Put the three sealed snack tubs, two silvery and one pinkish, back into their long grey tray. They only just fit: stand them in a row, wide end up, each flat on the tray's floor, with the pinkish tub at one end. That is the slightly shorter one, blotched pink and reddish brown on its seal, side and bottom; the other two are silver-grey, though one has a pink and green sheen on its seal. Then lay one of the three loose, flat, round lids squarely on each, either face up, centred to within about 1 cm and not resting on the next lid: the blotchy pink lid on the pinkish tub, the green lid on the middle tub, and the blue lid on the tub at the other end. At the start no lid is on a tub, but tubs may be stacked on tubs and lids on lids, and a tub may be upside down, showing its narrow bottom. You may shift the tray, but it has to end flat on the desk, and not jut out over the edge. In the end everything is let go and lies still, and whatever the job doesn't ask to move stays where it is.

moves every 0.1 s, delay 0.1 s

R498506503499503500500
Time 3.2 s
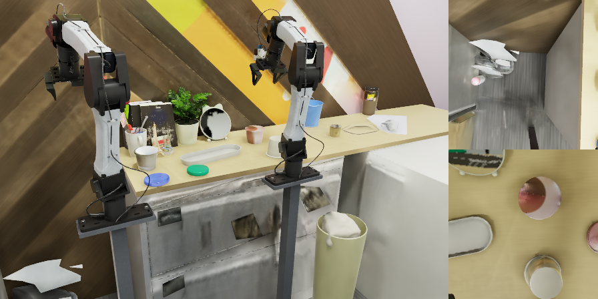C521 R543565612481590539590500543092 L382561531476587544589501546092

R497512505499506499500
R495526512497514499500
R493536516495521498500
R492548520493530498500
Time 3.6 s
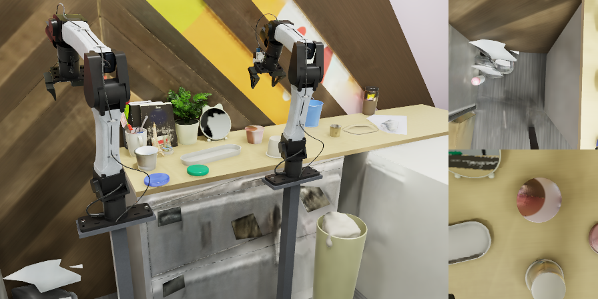C521 R541570614484590539592500539092 L382561531476587544589501546092

R492556524492536498500
R493560525491540499500
R494560526492542499500
R495557524493540499500
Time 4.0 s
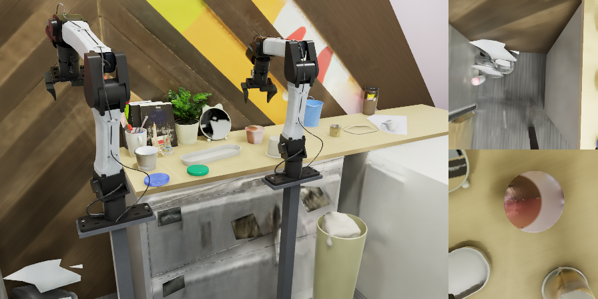C521 R537589622497594533600500510092 L382561531476587544589501546092

R495554521495537500500
R498543513498527500500
R500534505499518500500
R501518501500510499500
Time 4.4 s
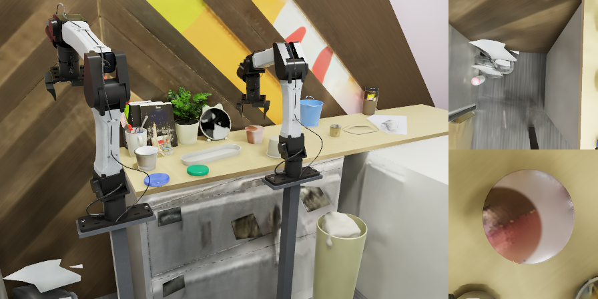C521 R535606628507596526598499479092 L382561531476587544589501546092

R500508501501506499500
R500503501501504499500
R500502501
R500502500
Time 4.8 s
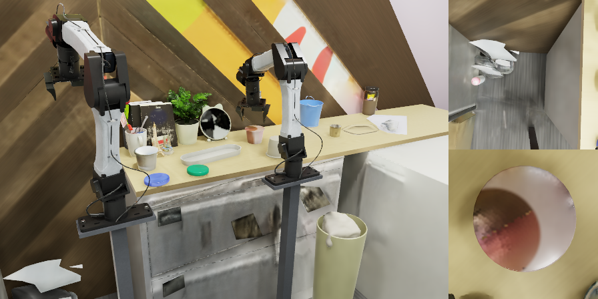C521 R535609629508596525596499473092 L382561531476587544589501546092

R500502500
R500502500
hold
hold
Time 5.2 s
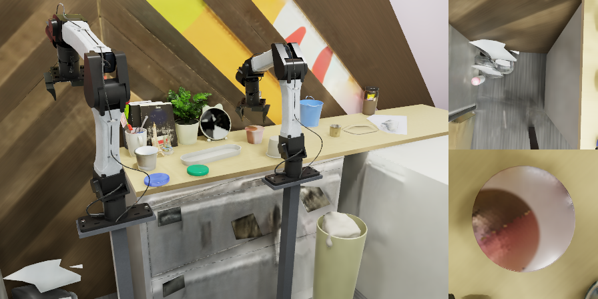C521 R535609628509596526596498472092 L382561531476587544589501546092

hold
hold
hold
R500506501
R501512502
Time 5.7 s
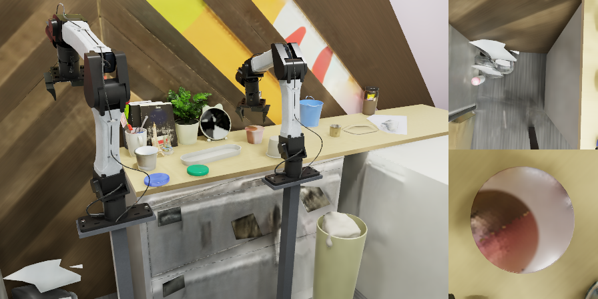C521 R535610629510596526596498471092 L382561531476587544589501546092

R502523501
R502530500
R504531499
R507529499498501499500
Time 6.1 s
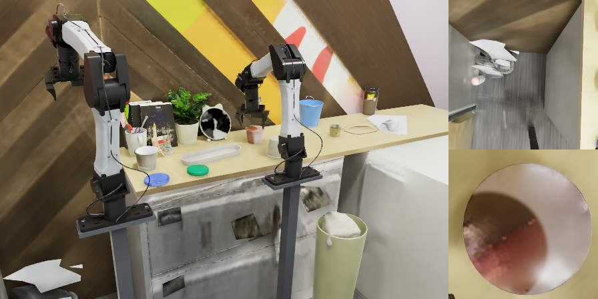C521 R535617630509596527596499471092 L382561531476587544589501546092

R508519506
R508512513
R508503519501500501500
R507495522
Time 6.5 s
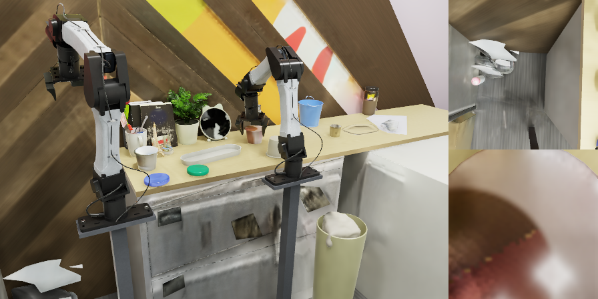C521 R536626630511596524595497470092 L382561531476587544589501546092

R503488524504499502500
R501486524504499503500
R501488520503499503500
R502491518502498502500
